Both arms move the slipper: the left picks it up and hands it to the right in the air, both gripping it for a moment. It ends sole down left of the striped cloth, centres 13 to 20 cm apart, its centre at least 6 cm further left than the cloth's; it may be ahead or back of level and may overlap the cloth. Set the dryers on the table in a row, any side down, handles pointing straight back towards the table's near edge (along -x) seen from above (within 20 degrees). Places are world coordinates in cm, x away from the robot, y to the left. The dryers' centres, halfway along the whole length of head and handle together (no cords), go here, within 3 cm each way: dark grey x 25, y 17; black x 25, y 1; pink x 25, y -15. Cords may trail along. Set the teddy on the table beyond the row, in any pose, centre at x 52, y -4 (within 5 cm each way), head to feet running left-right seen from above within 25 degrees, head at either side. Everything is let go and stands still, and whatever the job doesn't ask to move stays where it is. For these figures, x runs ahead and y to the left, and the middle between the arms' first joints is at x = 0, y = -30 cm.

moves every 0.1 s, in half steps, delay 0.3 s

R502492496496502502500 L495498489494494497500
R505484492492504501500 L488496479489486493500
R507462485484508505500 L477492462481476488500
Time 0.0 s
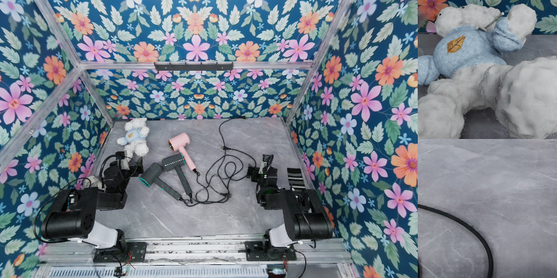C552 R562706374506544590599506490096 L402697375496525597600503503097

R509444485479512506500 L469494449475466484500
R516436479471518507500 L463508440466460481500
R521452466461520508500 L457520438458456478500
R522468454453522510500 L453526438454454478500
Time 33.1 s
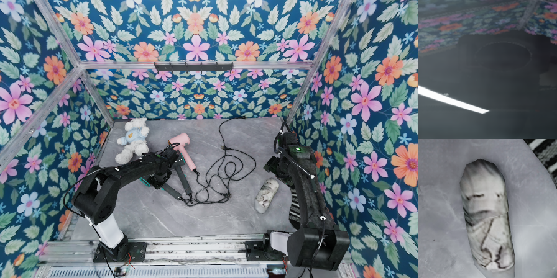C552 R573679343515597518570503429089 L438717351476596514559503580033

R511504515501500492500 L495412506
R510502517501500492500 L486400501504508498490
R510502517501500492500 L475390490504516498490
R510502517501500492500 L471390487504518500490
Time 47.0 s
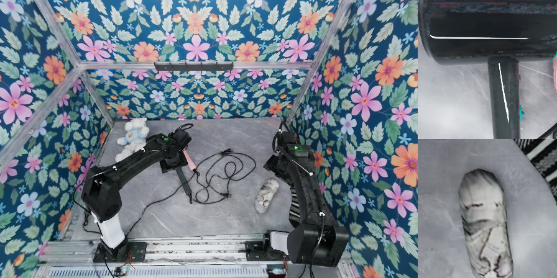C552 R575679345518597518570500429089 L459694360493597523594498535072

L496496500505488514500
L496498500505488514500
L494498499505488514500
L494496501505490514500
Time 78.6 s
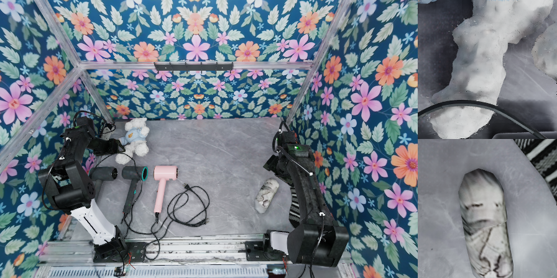C552 R575679345518597518570500429089 L385692381523591535597478495072

L486474547520506500500
L488476543520506500500
L488474543520506500500
L490474543520508500500
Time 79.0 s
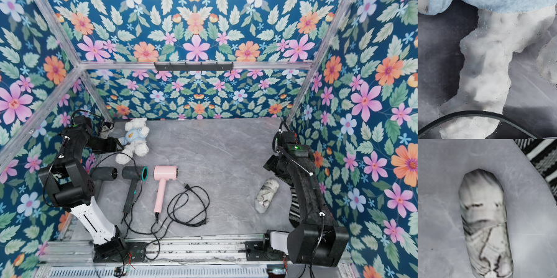C552 R575679345518597518570500429089 L383691383524590536597477494072

L492472541520508500500
L499474538520508500500
L501474534520506500500
L501474534520506502500
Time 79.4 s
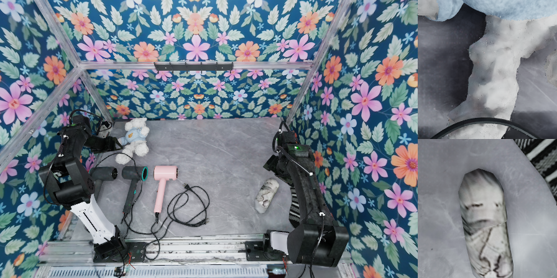C552 R575679345518597518570500429089 L381692385524590536597476494072

L501474534518506502500
L501474534518506502500
L501474534518506502500
L501474534520506502500
L501474534520506502500
L499476532518506502500
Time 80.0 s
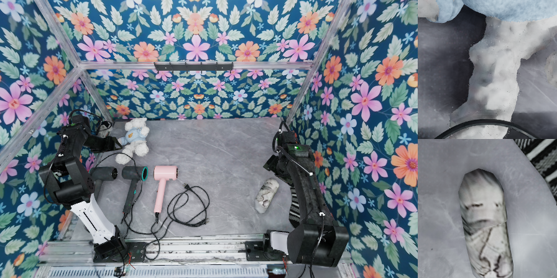C552 R575679345518597518570500429089 L381692385525590536597476494072

L499478532518506502500
L499478532518506502500
L499480530516504501500
L497480530516504501500
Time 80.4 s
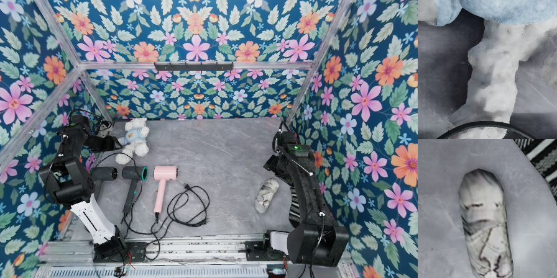C552 R575679345518597518570500429089 L381691386525589537597475493072

L497480530516504503500
L497480528516504503500
L497480528516504501500
L497480528516504503500
L497480528516504503500
L497480528516504503500
L497480528516504503500
L497480528516504503500
L500482526514504501500
L500486520510502501500
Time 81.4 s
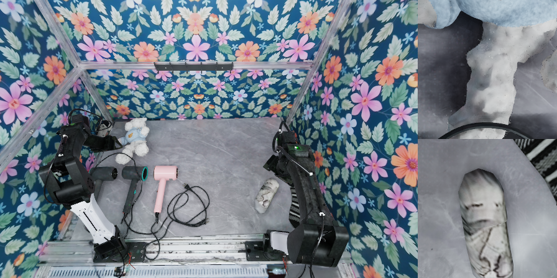C552 R575679345518597518570500429089 L381691386526589538597475492072

L501490512506502501500
L501496506
L502498504
L504498504
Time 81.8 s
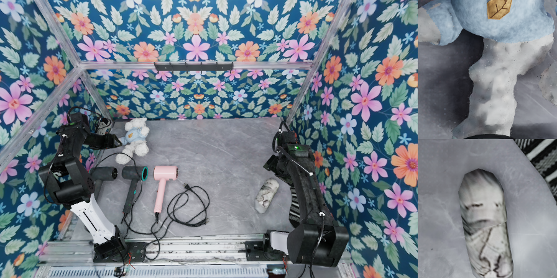C552 R575679345518597518570500429089 L380689389525587542597477490072

L504498504
L502498504
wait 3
L504502502
hold
L506520505494502499500
L511538507486504501500
L519564512476508502500
L529582509466510503500
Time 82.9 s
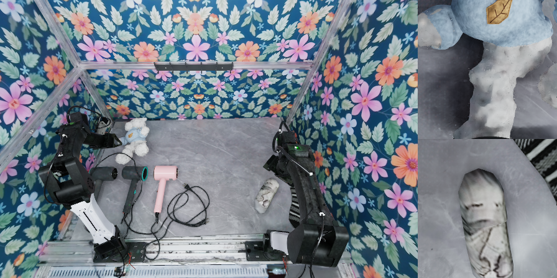C552 R575679345518597518570500429089 L380688389525587543597477490072

L524574498465508505500
L521574494469506505500
L517574491473502506500
L512568495481500506500
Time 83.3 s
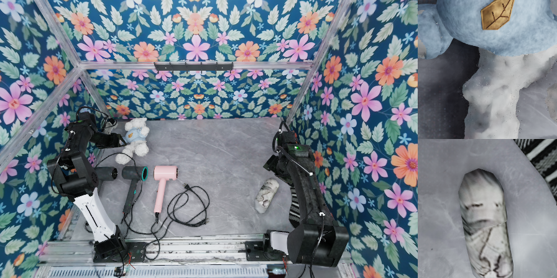C552 R575679345518597518570500429089 L383695394527589536596476488072

L512562495486500505500
L510552499491498505500
L508552499494496503500
L508558497492496503500
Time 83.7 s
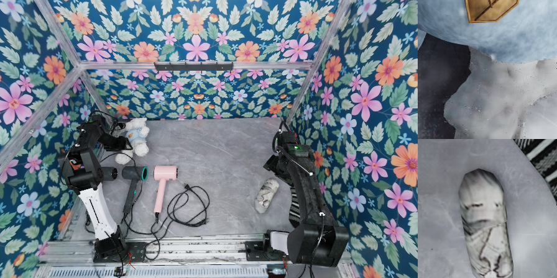C552 R575679345518597518570500429089 L386707395528593525596475486072

L508562497492494503500
L505548492492494503460
L503534490492494503460
L499522490492496503460
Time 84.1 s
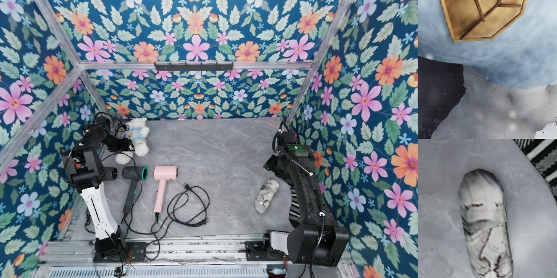C552 R575679345518597518570500429089 L388712397527593525596476485072

L499522488492496503460
L499522488492496503460
L499522488492496503460
L501498488492496503490
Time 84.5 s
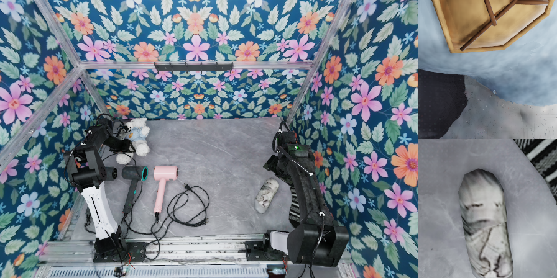C552 R575679345518597518570500429089 L389715397527593524596476485051

L503472488492496503490
L507432489492496503490
L511394489494496501490
L513390491
L511404485494496499490
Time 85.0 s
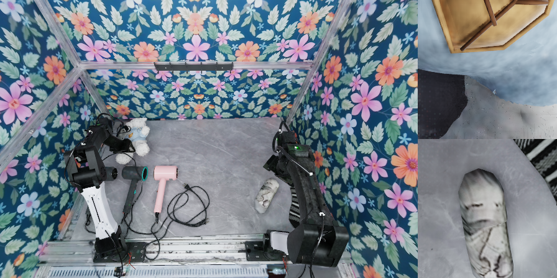C552 R575679345518597518570500429089 L389714397526594523596476486051

L510442475490496497490
L508470475490496497490
L508500477490498497490
L506510482492498499490
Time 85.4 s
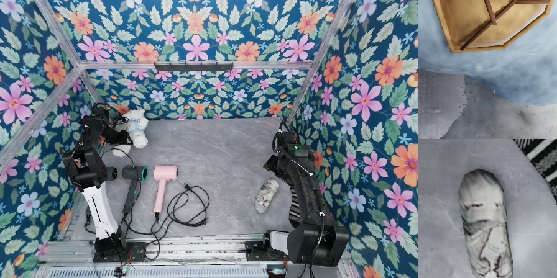C552 R575679345518597518570500429089 L390699399525593525597478486051

L505516486
L505516488
L503514492
L502510498
